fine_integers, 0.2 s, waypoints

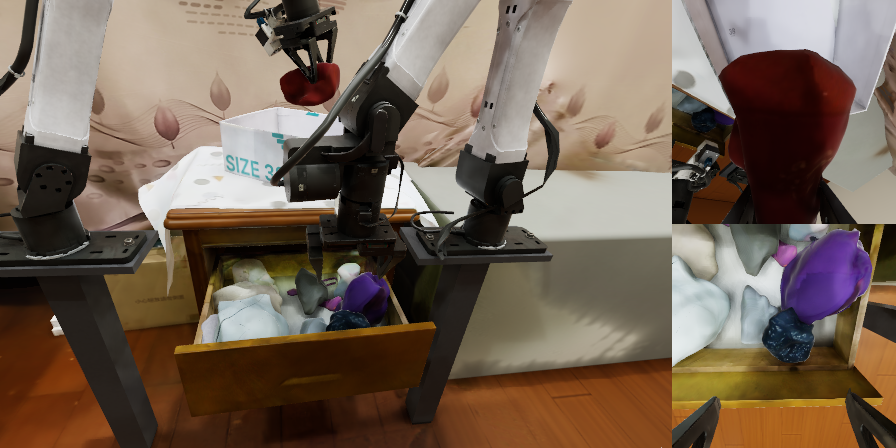R -18 -94 215, 10 0 -99, 4 -100 0, 92. L 238 -57 479, 13 -33 -94, 74 -60 31, 43. Camera -410 -2 523, 86 -14 -49, -13 -99 6
-1839,-9384,21535,31341,588,1603,9180,23841,-5711,47918,25308,11626,-303,4289

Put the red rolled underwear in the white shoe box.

-2192,-10014,20254,31122,600,1496,9180,25139,-6490,46722,25253,12126,-630,3795
